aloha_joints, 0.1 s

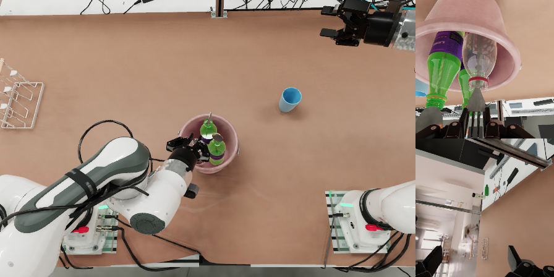R joints 19 -34 0 -146 89 139 -28, 462 -251 486, 46 84 -30, 6 -36 -93, 88. L joints -22 -42 -57 -160 30 161 91, 208 98 269, 73 -24 -64, 30 95 -1, 25. Camera -47 49 1027, 32 1 -95, -1 -100 -2
[-0.377, -0.732, -0.992, -2.792, 0.517, 2.810, 1.584, 0.29, 0.331, -0.595, -0.004, -2.552, 1.545, 2.425, -0.486, 1.00]

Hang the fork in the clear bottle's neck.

[-0.379, -0.741, -0.994, -2.794, 0.519, 2.806, 1.580, 0.00, 0.331, -0.595, -0.004, -2.552, 1.545, 2.425, -0.486, 1.00]
